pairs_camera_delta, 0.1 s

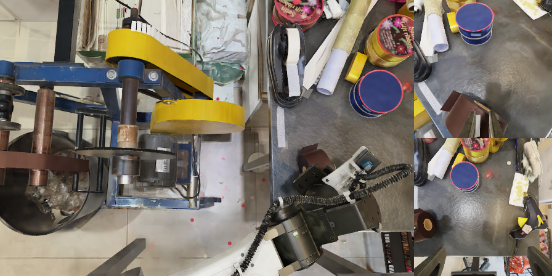R 448 36 582, 0 -35 94, 100 -2 -1, 94. L 248 65 716, 48 -42 77, 73 68 -9, 15. Camera 831, 1 -14 -99

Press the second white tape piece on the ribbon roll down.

R: position x=+0 y=+0 z=+0 | L: position x=-8 y=+2 z=+1 rotation rx=+0.0 ry=-0.6 rz=-0.4 grip=+1
